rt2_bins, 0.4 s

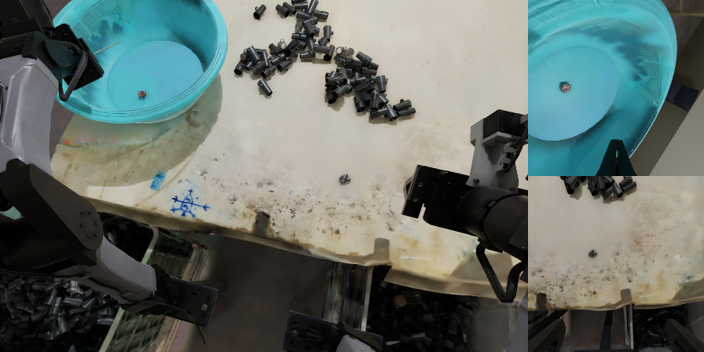R 275 -234 303, 47 -1 -89, -1 -100 1, 92. L 432 475 215, 59 38 -72, 49 54 68, 1. Camera 103 -8 700, 32 8 -94, 25 -97 0

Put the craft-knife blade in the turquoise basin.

0 128 128 128 128 128 128 0 159 117 110 126 129 114 255
